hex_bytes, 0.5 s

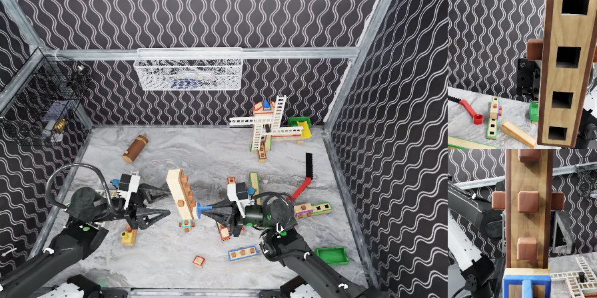R -52 609 276, -99 -15 4, 1 15 99, 5. L -162 614 299, 99 -7 8, 6 -19 -98, 59. Camera 914, -1 79 62, 100 1 0

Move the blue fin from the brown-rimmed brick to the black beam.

800800800800800800FFF7C486984F7997FB822634
